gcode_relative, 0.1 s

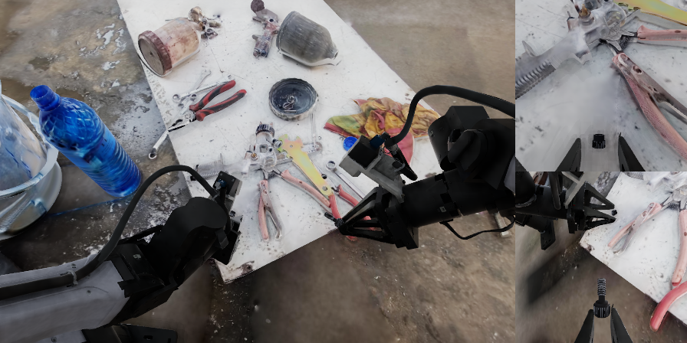R 205 -106 116, -14 76 -64, 79 -30 -53, 13. L 235 95 14, 66 -26 -71, -37 -93 -1, 32. Camera 54 -7 562, 46 10 -88, 11 -99 -5

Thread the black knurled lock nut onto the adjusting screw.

T1 G91 G1 X0.0 Y0.0 Z0.0 A0.0 B0.0 C0.0 S0.0
T2 G91 G1 X0.0 Y0.0 Z0.0 A-0.1 B-0.1 C-0.1 S19.1
